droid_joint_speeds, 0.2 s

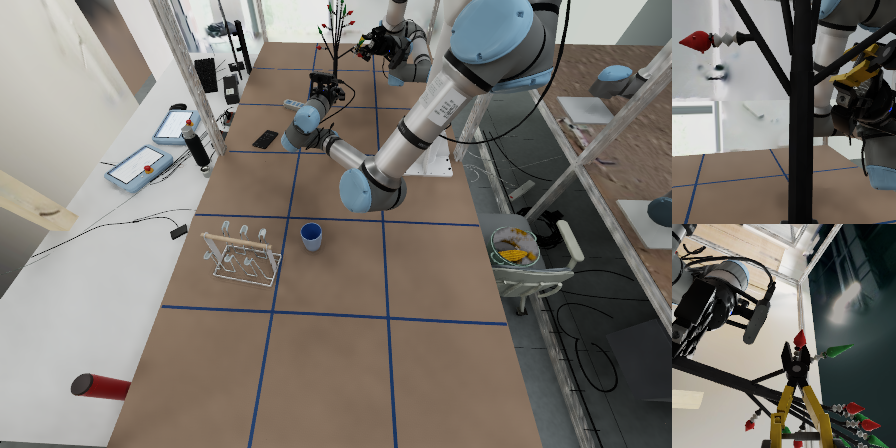R joints 2 -70 114 25 49 -126, 320 -91 480, 66 67 34, -46 0 89, 44. L joints -45 -136 -72 -209 -137 -34, 421 18 368, -26 -95 -17, -96 26 0, 15. Camera 373 1108 1006, 2 -57 -82, -100 -4 0

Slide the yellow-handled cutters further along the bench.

[0.02, 0.02, -0.07, 0.11, 0.05, -0.10, 0.96, 0.00, 0.00, 0.00, 0.00, 0.00, 0.00, 1.00]
